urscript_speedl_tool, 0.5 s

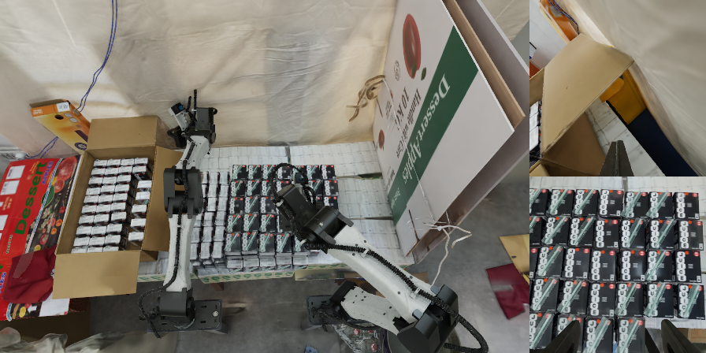R 93 776 324, -2 82 56, 100 0 4, 67. L -355 901 694, -88 33 34, 45 38 81, 0. Camera 967, 0 87 49, 100 0 0

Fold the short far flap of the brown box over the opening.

speedl(in_tool([0.000, 0.000, 0.000, 0.00, 0.00, 0.00]), a=5) # right
rq_move(71) # right
speedl(in_tool([0.000, 0.000, -0.001, 0.00, 0.00, -0.01]), a=5) # left
rq_move(255) # left
